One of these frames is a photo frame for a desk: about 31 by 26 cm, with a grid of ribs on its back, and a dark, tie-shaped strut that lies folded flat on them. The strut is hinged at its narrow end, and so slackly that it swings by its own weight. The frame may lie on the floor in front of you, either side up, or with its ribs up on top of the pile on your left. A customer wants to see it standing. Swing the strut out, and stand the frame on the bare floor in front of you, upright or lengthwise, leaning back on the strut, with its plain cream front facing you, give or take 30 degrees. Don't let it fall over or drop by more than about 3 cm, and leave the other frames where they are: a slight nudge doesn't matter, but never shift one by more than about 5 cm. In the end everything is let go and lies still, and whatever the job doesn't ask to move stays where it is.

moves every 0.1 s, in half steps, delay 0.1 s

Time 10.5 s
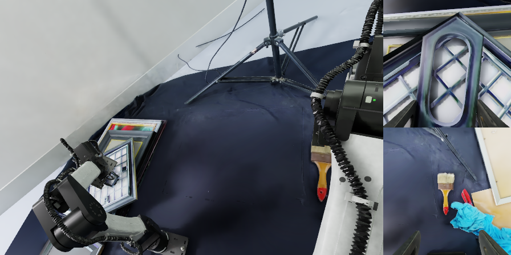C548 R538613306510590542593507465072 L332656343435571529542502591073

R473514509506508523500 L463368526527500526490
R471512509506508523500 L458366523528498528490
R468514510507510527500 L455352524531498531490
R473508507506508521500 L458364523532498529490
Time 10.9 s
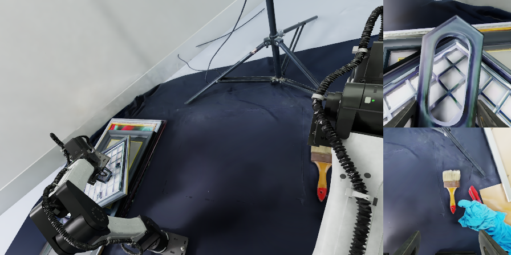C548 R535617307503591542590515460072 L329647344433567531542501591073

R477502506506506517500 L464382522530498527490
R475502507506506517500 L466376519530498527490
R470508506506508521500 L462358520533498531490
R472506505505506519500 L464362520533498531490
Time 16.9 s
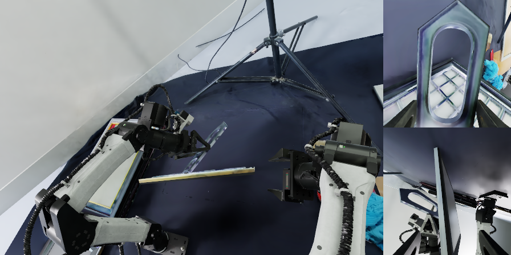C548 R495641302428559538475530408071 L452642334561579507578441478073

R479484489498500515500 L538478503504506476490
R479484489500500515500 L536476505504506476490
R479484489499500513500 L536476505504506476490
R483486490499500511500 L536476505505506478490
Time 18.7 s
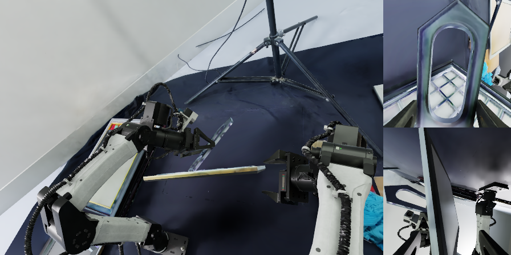C548 R491640301423554534476526406071 L456640334569572505571434476073

R505524552530476488500
R501518553532480488500
R497510552532484488500
R491514552528486489500
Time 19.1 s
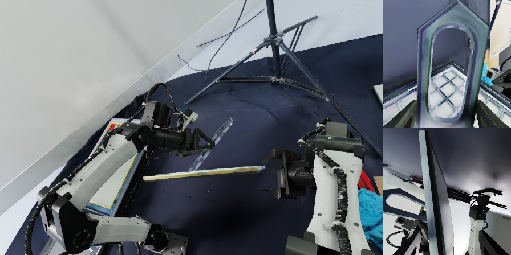C548 R490646305421554529487532406071 L456640334569572505571434476073

R492514548525492492500
R492514541519496493500
R494516533514500496500
R493516529510500497500
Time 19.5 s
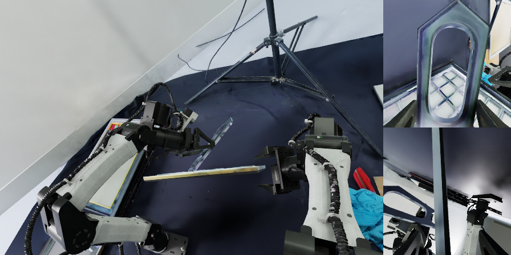C548 R487647309421554529492538408071 L456640334569572505571434475073

R492516527508502498500
R491514527508500498500
R492514525508502498500
R498508523509502496500
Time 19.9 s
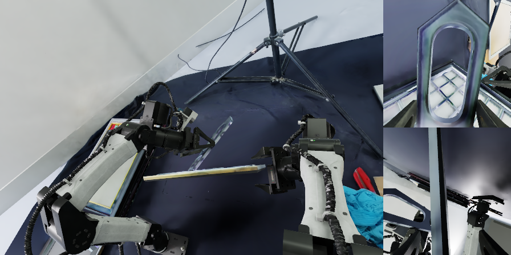C548 R485649310420553529492538408071 L457639334569572505571434475073

R504506522509502496500
R506502521509502496500
R507502519509500496500
R506502517509500496460
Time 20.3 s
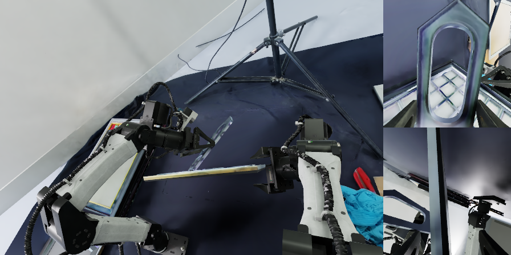C548 R485650310421553529491538408071 L457639334569572505571434475073

R506504515507500496460
R505504511505500497460
R504504507503500497466
R503504503499500498476
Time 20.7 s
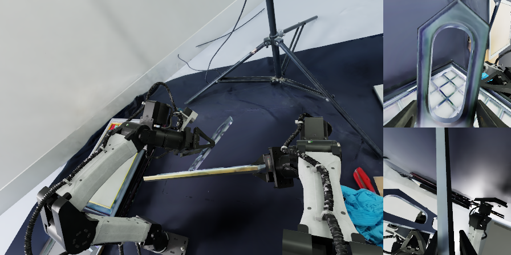C548 R485649312421553532493543410015 L457640334569572505571434475073

R502506501498500499485
R502506499496502499485
R502504499496502499485
hold
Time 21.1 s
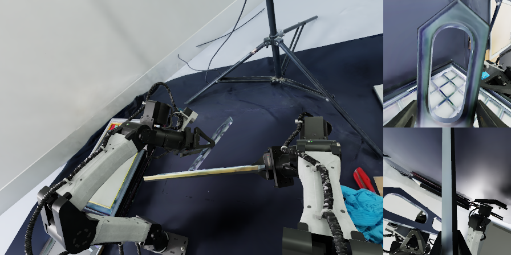C548 R485650313421553532493543410015 L456640334569572505571434476073

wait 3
R503496503488502501490 L502496506494500500490
R502488508480504503490 L501494512486502502490
R504486514466504505490 L505502526470502504490
R502486516452506506490 L508510529458506505490
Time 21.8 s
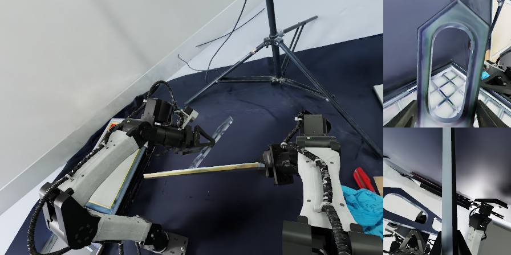C548 R486649315421553530492539408015 L457639337568574502572434479073

R501490512442506509490 L507524525448506505490
R497494503437506510490 L502530516442506507490
R495496495435506511490 L500532506440506507490
R492494492433506511490 L499532502438506508490
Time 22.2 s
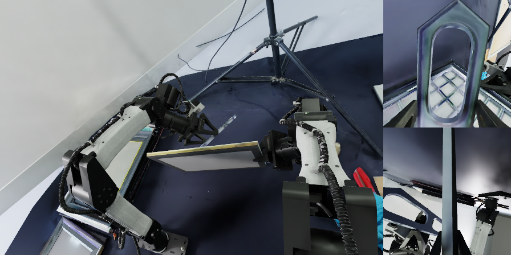C548 R487648322420556520489518402015 L460643346565574484574433492073

R491494488435504511490 L497532495440504507490
R489494482435504513490 L493532489442504509490
R487492474445504512490 L490524478450502507490
R486490471451502511490 L489516474458502507490
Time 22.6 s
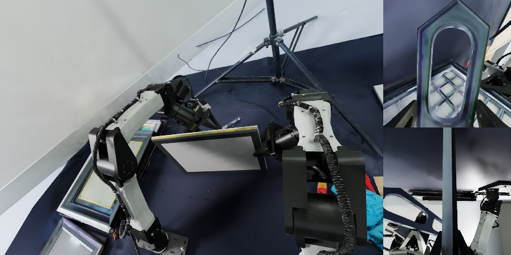C548 R488650325419557509487497401015 L461649351562571467576435504073

R486486469463502510490 L478494487474502503522
R486484471469502508490 L469478508485500500522
R489488472471502508490 L454468529495498497519
R483476482479500514490 L438482539498492501500
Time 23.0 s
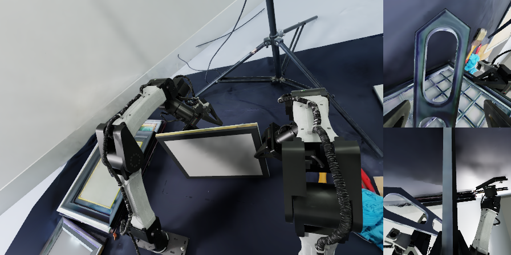C548 R488651324419559503484484403015 L460643355565569468574432504093

R484476488485498512490 L438504531491492504500
R486476493483498513490 L433520528489488505500
R486478495483498513490 L435524527489488505500
R486478495483496513490 L435526527489486505500
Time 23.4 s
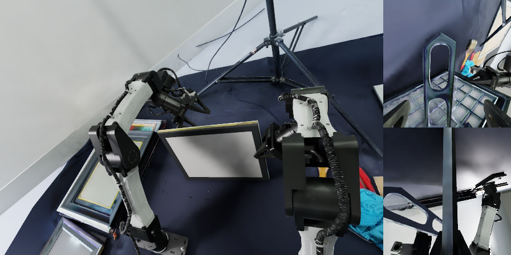C548 R489652325419558500484477404015 L451640364568569477572430505093

R485476491487496512490 L450526515489490505500
R485476489488496511490 L457528509487492505500
R482476488490496511490 L462530504487492505500
R484476488490496511490 L463530508489492505500
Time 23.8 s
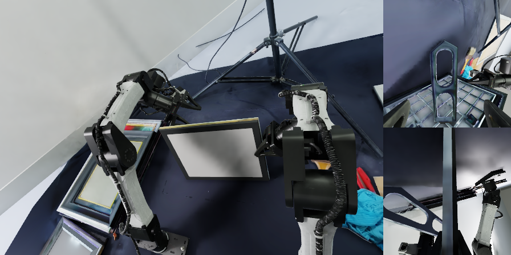C548 R489652326418557498484473405015 L445639369570569483571430507093

R484476488492496510490 L461530508489492505500
R484476486493496512490 L467530507489494505500
R484476486492496510490 L470528506491494504500
R484476488492496510490 L472530505491496504500
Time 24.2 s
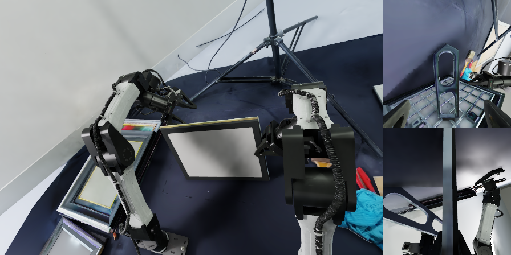C548 R489652327418557497484472406015 L442638371571569486571430509093

R484474488492496510490 L472532505489494505500
R484476488494498510490 L471530508491494504500
R486476485495498512490 L476530504491496504500
R486476487495498512490 L480532503491498504500
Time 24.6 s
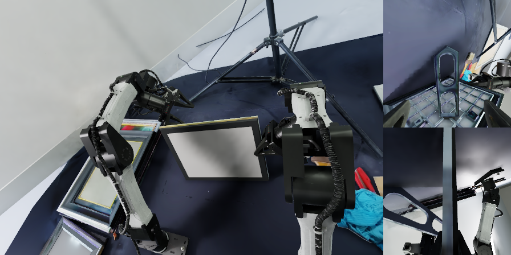C548 R489652327418557496484471406015 L439638372571569488570430511093

R486476487495498512490 L485532500491498504500
R487476489497498511490 L487532499489498505500
R488478493499500511490 L487534499489498505500
R489478497499502511490 L485534500489498505500
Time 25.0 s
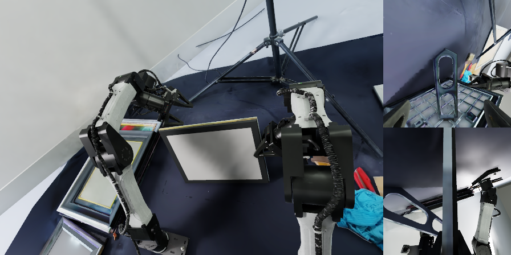C548 R488652325418557492486468406015 L439638372571569488570430511093

R492480502501502510490 L487532497491500504500
R493482504503504510490 L489526497491500504500
R493484506503504510490 L492516494495500503500
R493488506502504508490 L496512491495502503500
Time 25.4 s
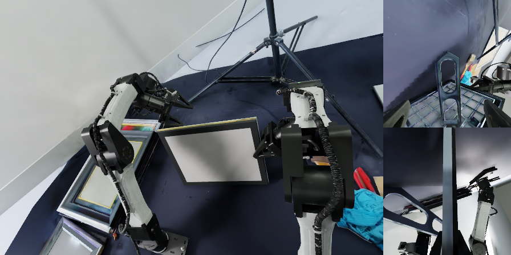C548 R488650325417556492487467406015 L438641373571569487570430514093

R495490505502504506490 L496508491
R497494505 L496506493
R499496502 L498506492
L498506492
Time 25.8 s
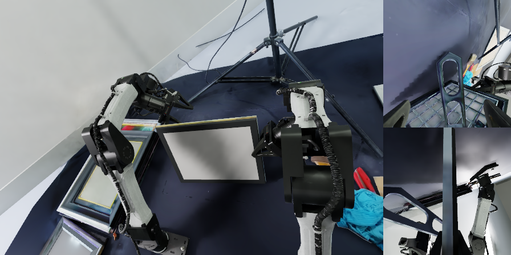C548 R487649325416553493487467406015 L438642373570570487571431513093

L498502492
L500502494
L501500496
hold
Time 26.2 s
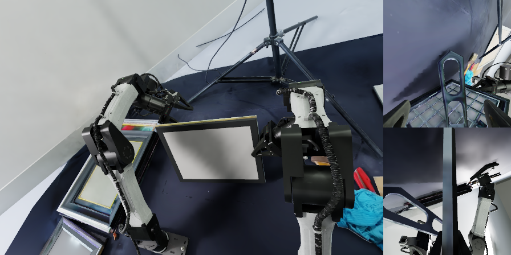C548 R487649325415553493487467406015 L437642372570570486571431514093

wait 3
R502506501
R502512499
R502516499
R502522499
R502526501
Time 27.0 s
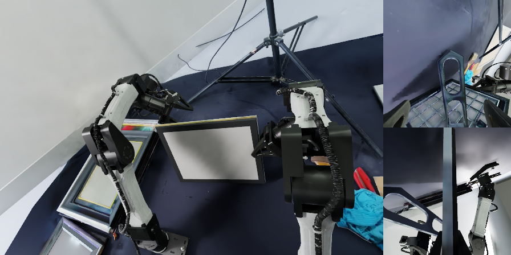C548 R487650325415553493487467407015 L437642372570570485571431514093

R502528501
R503530503
R503534503
R503532503
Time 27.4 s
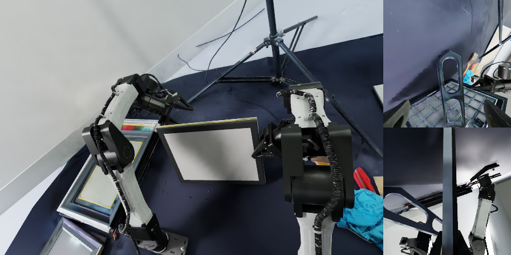C548 R487651325415553493487467406015 L437642372570570485571431514093

R503536503
R503538503
R503538503
R502540501
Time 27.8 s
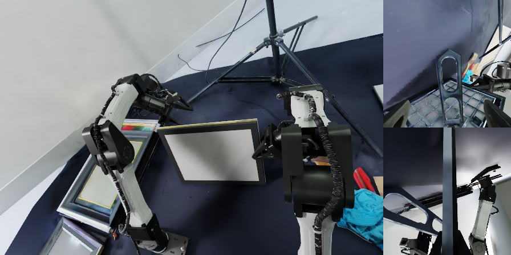C548 R487652325415553494487468406015 L437642372570570485571431514093

R502546501
R500500500500500500490
R500500500
hold
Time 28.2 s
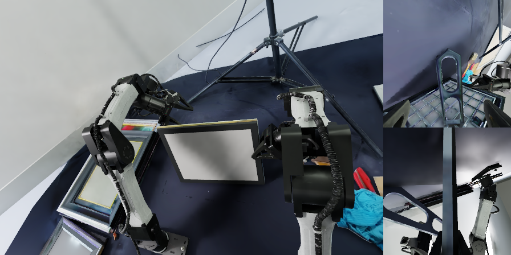C548 R486652325415552495486468406015 L437642372570570485571431514093

hold
R496504499500500494490
R489506499501500489490
R492506500501500489490
R493506498501500489490
R501508498502498491490
R503510497502498491490
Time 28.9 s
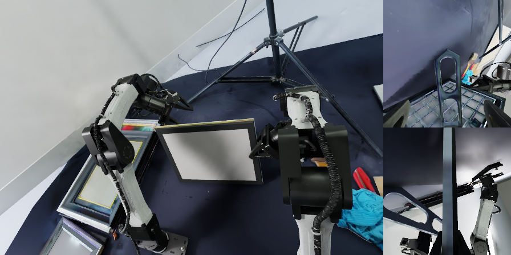C548 R484652325415553495485467407015 L437642372570570485571431514093

R503510497504498491540
R505510497504498491540
R505514497501498489540
R509524496501496487518
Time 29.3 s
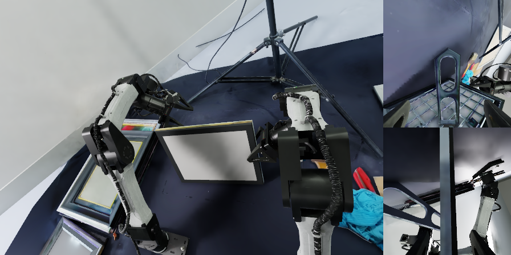C548 R484649326414551497485469406057 L437642372570570485571431514093

R510530497499496488512
R512526497499496488500
R510522497499496490500
R508518498498496492500
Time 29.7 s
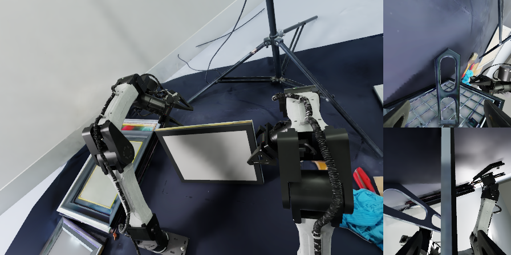C548 R484651325416554496485470406068 L437642372570570485571431514093

R506512498
R519500501499498498500
R534488506502500499500
R557468514506502498500
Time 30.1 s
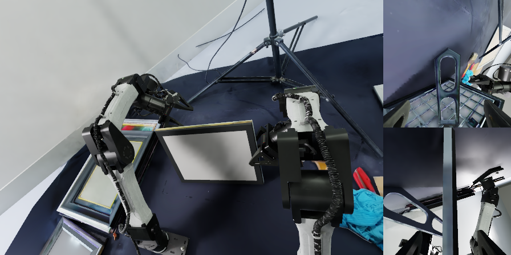C548 R485652325418557496485471405068 L437642372570570485571432514093

R575452520508504498500
R580438521515508496500
R574432516517512495500
R546452503510508499500
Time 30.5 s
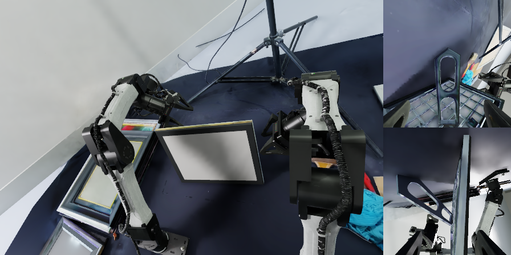C548 R498645331420560506479481404068 L437642372570570485571432514093

R522466496506504500500
R506474490
R502476491
R502476491
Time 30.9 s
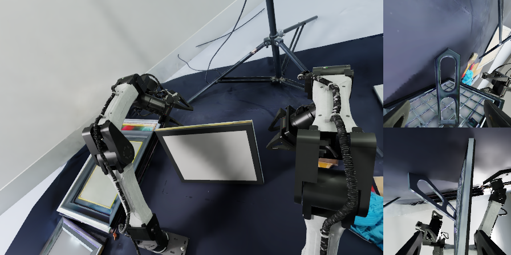C548 R500644331420560508477483404068 L437642372570570485571432514093

R502476491
R502476493
R503478497
R502486499
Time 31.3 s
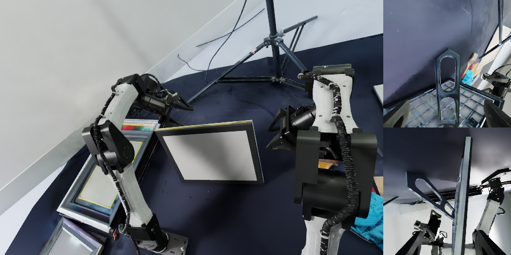C548 R500642330420560509478484404068 L437642372570570485571432514093

R500494500
hold
hold
hold
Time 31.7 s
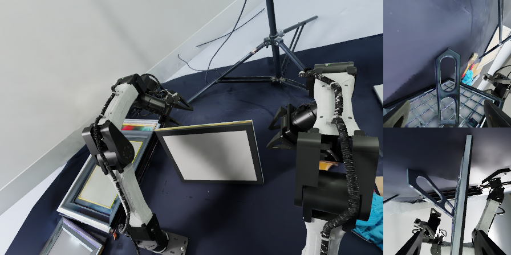C548 R501641330420560509477485404068 L437642372570570485571432514093

hold
hold
hold
hold
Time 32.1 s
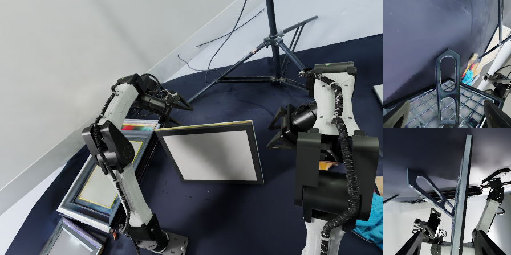C548 R501641330420560509477485404068 L437642372570570485571432514093

hold
hold
hold
hold
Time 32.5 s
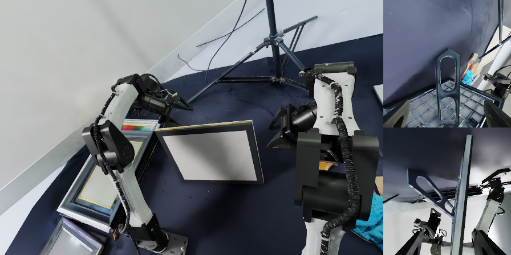C548 R501641330420560509477485404068 L437642372570570485571432514093

hold
hold
hold
hold
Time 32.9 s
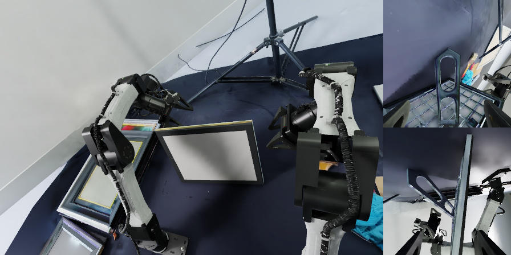C548 R501641330420560509477485404068 L437642372570570485571432514093

done
